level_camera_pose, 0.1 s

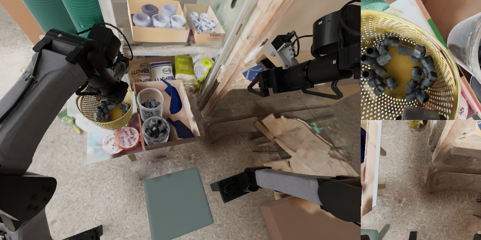R 317 315 306, -14 88 45, 95 -1 31, 92. L -153 447 299, 5 97 26, 96 3 -29, 29. Camera 623, 14 88 45, 99 -16 0
R579579326486588545595499531092 L462612325505597526596503471029

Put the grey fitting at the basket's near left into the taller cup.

L476605331515589543593503463000
